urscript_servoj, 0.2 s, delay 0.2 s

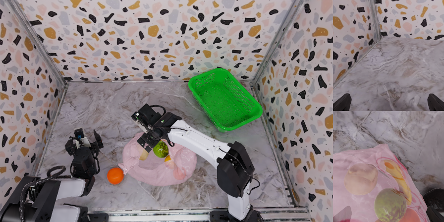R joints 49 112 97 -53 5 -3, 315 33 143, 32 22 -92, 76 -64 11, 94. L joints -10 82 8 62 -31 0, 332 335 122, 91 37 -18, 36 -93 -9, 94. Camera -82 -14 924, 56 -2 -83, -2 -100 1
servoj([0.8478, 1.9507, 1.6870, -0.9189, 0.0912, -0.0563]) # right
rq_move(0) # right
servoj([-0.1819, 1.4234, 0.1350, 1.0760, -0.5477, 0.0071]) # left
rq_move(0) # left

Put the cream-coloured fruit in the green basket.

servoj([0.9197, 2.2670, 2.1250, -1.3091, -0.0078, -0.0859]) # right
